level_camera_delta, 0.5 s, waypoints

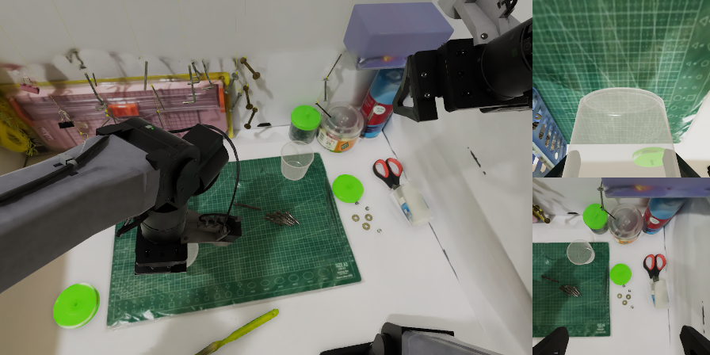R 225 248 270, -6 88 48, 99 -2 16, 92. L -141 484 152, -23 97 -4, 15 0 -99, 68. Camera 558, 5 85 52, 100 -6 0

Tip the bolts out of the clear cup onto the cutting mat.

R500500500 L436507492494499541495
